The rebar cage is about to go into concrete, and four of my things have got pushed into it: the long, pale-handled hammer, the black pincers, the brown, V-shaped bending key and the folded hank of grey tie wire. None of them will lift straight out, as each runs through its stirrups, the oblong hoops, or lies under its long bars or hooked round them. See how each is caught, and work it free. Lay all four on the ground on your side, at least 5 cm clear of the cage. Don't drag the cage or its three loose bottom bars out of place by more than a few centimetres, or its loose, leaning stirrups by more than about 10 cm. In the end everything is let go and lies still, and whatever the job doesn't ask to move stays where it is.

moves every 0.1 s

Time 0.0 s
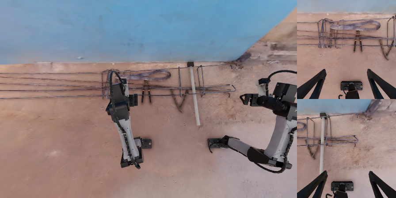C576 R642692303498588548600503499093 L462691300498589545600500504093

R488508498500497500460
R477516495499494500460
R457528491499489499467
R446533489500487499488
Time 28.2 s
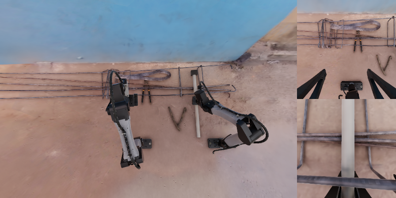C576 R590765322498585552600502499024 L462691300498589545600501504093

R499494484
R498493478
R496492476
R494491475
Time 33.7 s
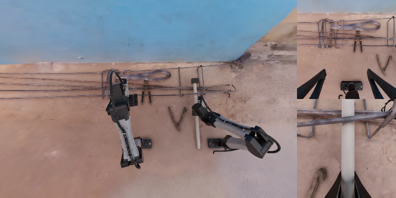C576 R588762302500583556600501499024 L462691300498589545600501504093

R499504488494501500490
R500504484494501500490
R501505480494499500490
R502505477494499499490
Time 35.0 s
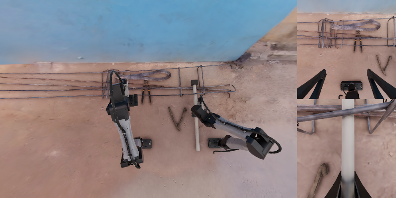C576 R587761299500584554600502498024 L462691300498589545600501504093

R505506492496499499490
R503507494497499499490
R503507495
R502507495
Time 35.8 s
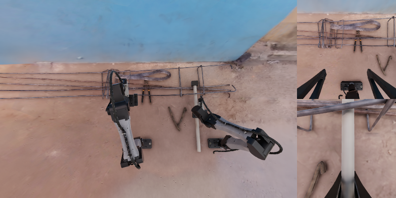C576 R588762297500585553600502498024 L462691300498589545600501504093

R500504498
R500503499
R501503499
R501502499
R501502499
R501503493
R501503487
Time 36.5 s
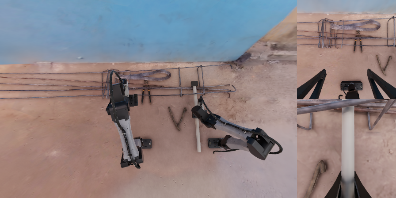C576 R587763296499586552600502499024 L462691300498589545600501504093

R501504482
R502502480
R505502479499502500490
R508504476498502498490
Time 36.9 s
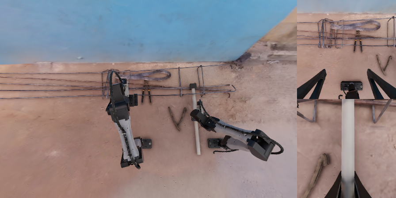C576 R585764291497585552600504500024 L462691300498589545600501504093

R510504477497502498490
R511505477497503497490
R513505482497503496490
R514504487498503495490
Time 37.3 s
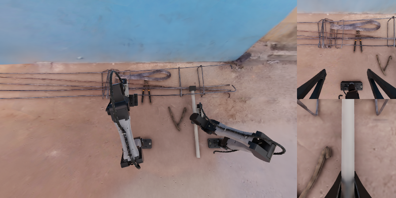C576 R584764287495585552600506500024 L462691300498589545600501504093

R515504492498503494490
R516504493498502494490
R516504493498502494490
R516504493498502494490
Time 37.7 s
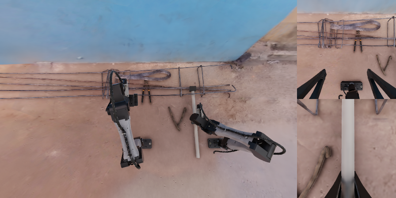C576 R584764287495585552600506500024 L462691300498589545600501504093

R515503493498502494490
R513503494498502494490
R509503495498501496490
R506503497498500497490
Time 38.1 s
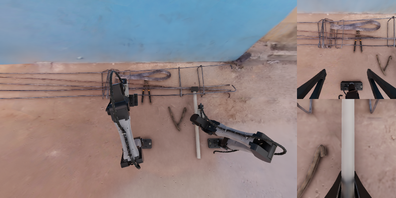C576 R587764286499585552600503498024 L462691300498589545600501504093

R503503497
R502503498
R502502498
R501502498
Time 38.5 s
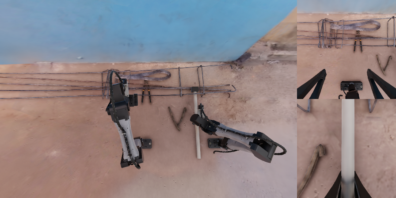C576 R588764285500586552600502498024 L462691300498589545600501504093

R501502498
R501502499
R500502499
R500502499
R499501492
R500500486
R500500479
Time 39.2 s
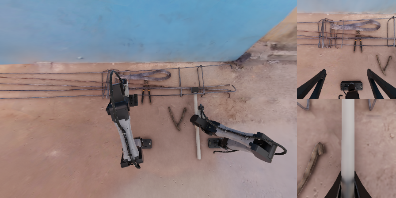C576 R588765283500586551600501498024 L462691300498589545600501504093

R501499475
R499497475
R496492478502503503490
R493489480504504505490
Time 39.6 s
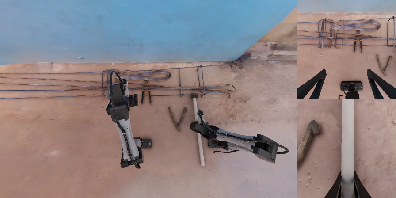C576 R589767272501589546600497502024 L462691300498589545600501504093

R493489480505505505490
R496491476505505504490
R500493473505506502490
R503493471505506501490
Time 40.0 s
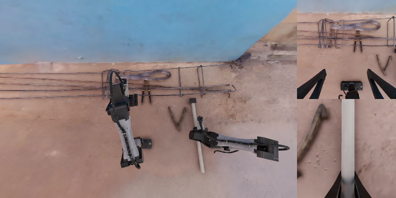C576 R586766261497590544600501504024 L462691300498589545600501504093

R505492471506507500490
R506495476506507500490
R505497480506507499490
R505501489506507498490
